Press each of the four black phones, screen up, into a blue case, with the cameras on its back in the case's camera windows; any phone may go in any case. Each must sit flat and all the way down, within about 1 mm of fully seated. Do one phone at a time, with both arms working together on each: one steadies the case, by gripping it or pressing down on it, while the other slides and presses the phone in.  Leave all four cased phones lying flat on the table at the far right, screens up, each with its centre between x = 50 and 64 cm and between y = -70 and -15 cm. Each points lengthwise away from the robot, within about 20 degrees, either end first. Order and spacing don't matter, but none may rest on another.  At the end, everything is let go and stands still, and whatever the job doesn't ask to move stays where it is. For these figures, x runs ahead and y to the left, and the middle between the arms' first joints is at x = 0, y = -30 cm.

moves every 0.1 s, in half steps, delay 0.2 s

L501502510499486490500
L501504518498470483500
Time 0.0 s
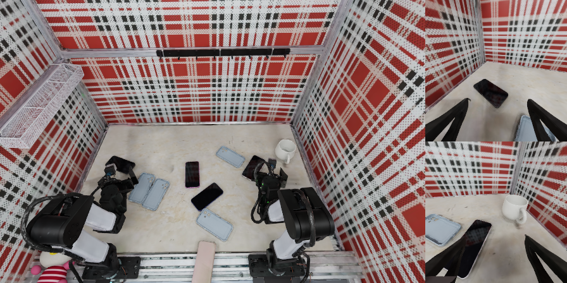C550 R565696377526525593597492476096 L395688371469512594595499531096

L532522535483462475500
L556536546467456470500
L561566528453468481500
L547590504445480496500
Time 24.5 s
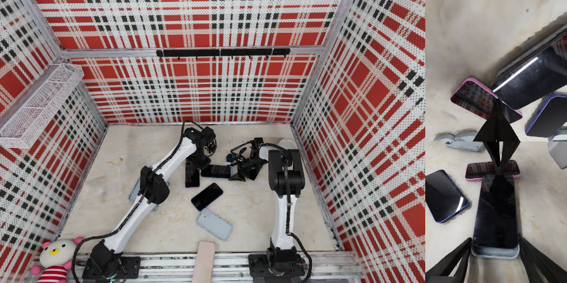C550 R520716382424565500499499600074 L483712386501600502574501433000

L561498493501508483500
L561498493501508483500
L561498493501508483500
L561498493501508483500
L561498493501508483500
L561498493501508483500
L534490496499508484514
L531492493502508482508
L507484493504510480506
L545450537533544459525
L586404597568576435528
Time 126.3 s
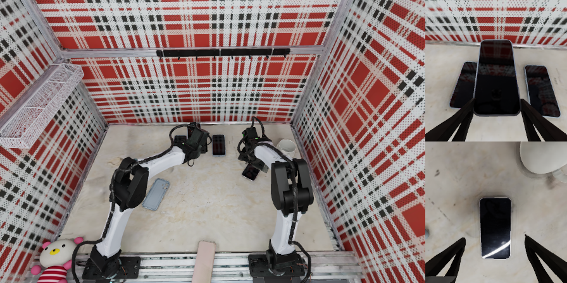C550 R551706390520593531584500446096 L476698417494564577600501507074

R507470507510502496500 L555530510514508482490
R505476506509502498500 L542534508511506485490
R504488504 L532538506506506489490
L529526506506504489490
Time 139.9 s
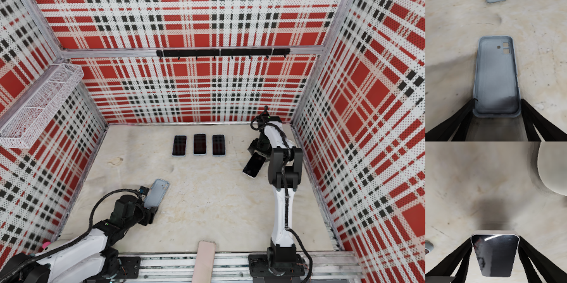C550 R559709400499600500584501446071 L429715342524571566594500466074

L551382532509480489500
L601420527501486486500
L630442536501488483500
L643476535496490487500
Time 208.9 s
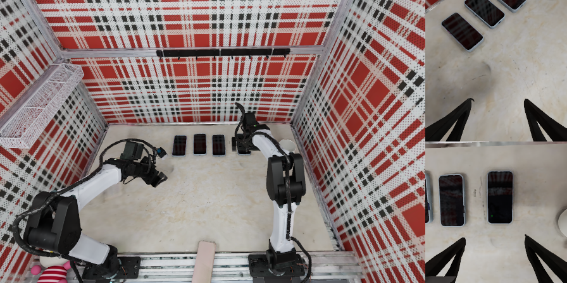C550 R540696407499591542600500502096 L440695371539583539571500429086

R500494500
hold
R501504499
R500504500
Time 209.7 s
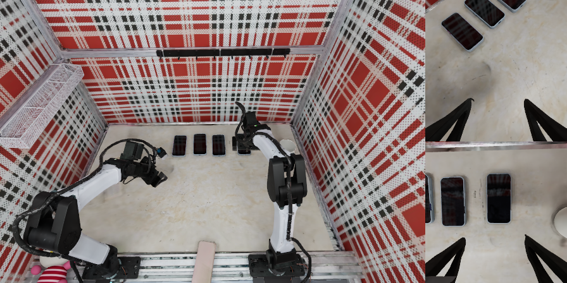C550 R540695407499590543600500502096 L440695371539583539571500429086

R500504500
hold
hold
hold
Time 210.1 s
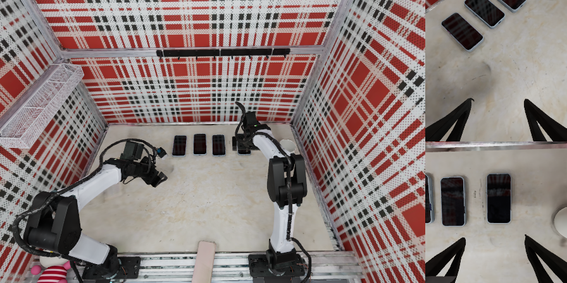C550 R540695407499590543600500502096 L440695371539583539571500429086

hold
R499504499
hold
hold
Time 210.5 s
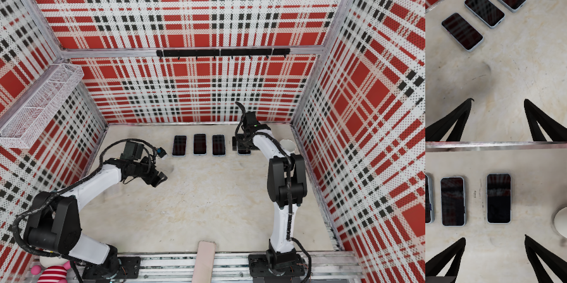C550 R540695407499590543600500502096 L440695371539583539571500429086

hold
hold
hold
hold
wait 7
done
